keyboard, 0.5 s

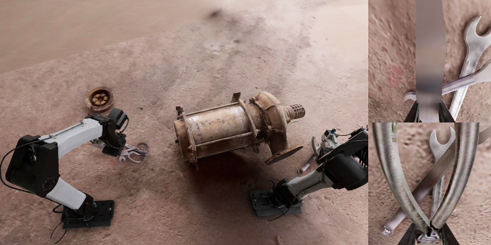R 591 816 276, -2 100 6, 99 3 -13, 33. L -303 830 333, -3 100 -2, 26 3 96, 26. Camera 864, -1 86 50, 100 1 0

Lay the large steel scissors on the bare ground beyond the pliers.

R> d2 r77 k2 l1 x33 L> d1 r35 w2 k1 x26
